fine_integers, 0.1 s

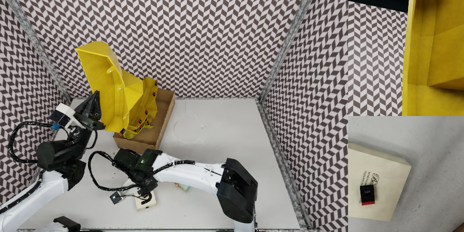R 174 72 122, 16 23 -96, 75 60 27, 28. L 296 166 471, 65 -39 65, -45 -89 -9, 3. Camera -117 -60 870, 64 1 -77, 0 -100 0
17384,7168,12234,13162,27644,4295,2754,29609,16642,47112,11029,-3812,24986,286

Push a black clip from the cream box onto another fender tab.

16513,6263,10384,13677,28033,2547,2760,29607,16641,47113,11019,-3835,24972,0
